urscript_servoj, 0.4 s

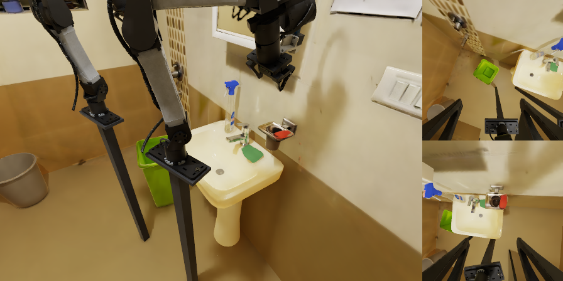R joints -44 78 80 -71 -19 -22, 249 -389 411, 47 1 -88, -26 -95 -15, 78. L joints 13 78 99 -82 5 12, 283 279 493, 48 2 -88, -1 -100 -2, 93. Camera -319 -622 638, 63 50 -60, 62 -78 0
servoj([-0.7609, 1.3587, 1.3894, -1.2392, -0.3364, -0.3872]) # right
rq_move(41) # right
servoj([0.2255, 1.3580, 1.7217, -1.4380, 0.0898, 0.2130]) # left
rq_move(0) # left

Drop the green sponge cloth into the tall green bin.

servoj([-0.6755, 1.2168, 1.1056, -0.9544, -0.3444, -0.0206]) # right
rq_move(42) # right
